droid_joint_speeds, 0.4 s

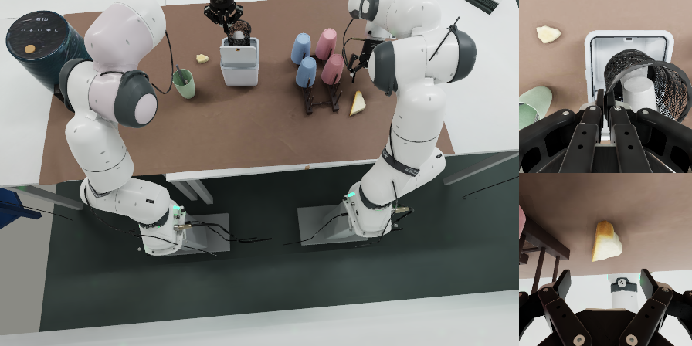R joints 22 23 -31 -109 14 83 -2, 411 -421 78, -69 16 -71, -23 -97 0, 87. L joints -21 19 -15 -83 4 102 -27, 574 87 240, -2 -1 -100, -10 -100 1, 6. Camera -221 28 1098, 29 -2 -96, -8 -100 -1

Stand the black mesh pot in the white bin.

[0.00, 0.00, 0.00, 0.00, 0.00, 0.00, 0.00, 0.00, 0.00, -0.03, 0.00, -0.05, -0.01, 0.03, 0.00, 1.00]
